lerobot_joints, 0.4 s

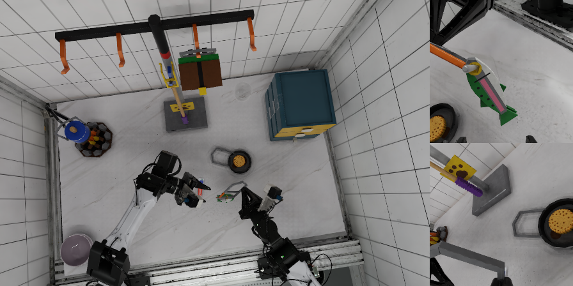R joints 28 50 21 6 10 52, 294 -182 172, 88 27 -39, -7 -72 -69, 4. L joints -30 122 93 -49 64 94, 300 -43 146, -37 -82 -43, -81 51 -28, 41. Camera 283 -74 1164, 19 -3 -98, -14 -99 0
{"right_j1.pos": 28.2, "right_j2.pos": 49.8, "right_j3.pos": 21.4, "right_j4.pos": 5.6, "right_j5.pos": 10.2, "right_j6.pos": 52.4, "right_grip.pos": 4, "left_j1.pos": -29.6, "left_j2.pos": 121.6, "left_j3.pos": 93.2, "left_j4.pos": -49.4, "left_j5.pos": 63.7, "left_j6.pos": 94.4, "left_grip.pos": 44}

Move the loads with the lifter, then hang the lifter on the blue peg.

{"right_j1.pos": 10.2, "right_j2.pos": 60.9, "right_j3.pos": 37.5, "right_j4.pos": -9.7, "right_j5.pos": -24.2, "right_j6.pos": 17.3, "right_grip.pos": 0, "left_j1.pos": -28.8, "left_j2.pos": 112.2, "left_j3.pos": 90.7, "left_j4.pos": -38.4, "left_j5.pos": 36.9, "left_j6.pos": 76.0, "left_grip.pos": 44}
